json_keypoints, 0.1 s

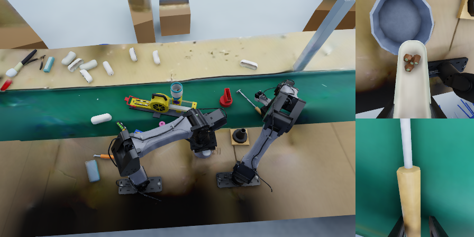R 338 -457 -4, 7 3 -100, 50 -87 1, 30. L 98 -75 167, -10 -24 -96, 2 -97 24, 35. Camera -193 49 982, 48 -1 -88, -6 -100 -2
{"right": {"points": [328.9, -461.1, 116.0, 325.0, -435.4, -3.8, 350.0, -478.9, -3.5]}, "left": {"points": [110.2, -46.3, 282.9, 98.2, -102.2, 173.8, 97.1, -48.5, 160.5]}}

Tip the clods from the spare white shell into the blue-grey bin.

{"right": {"points": [329.0, -460.8, 116.0, 325.1, -435.1, -3.8, 350.3, -478.7, -3.4]}, "left": {"points": [143.0, -42.4, 282.6, 107.4, -92.1, 178.9, 103.4, -73.4, 173.2]}}
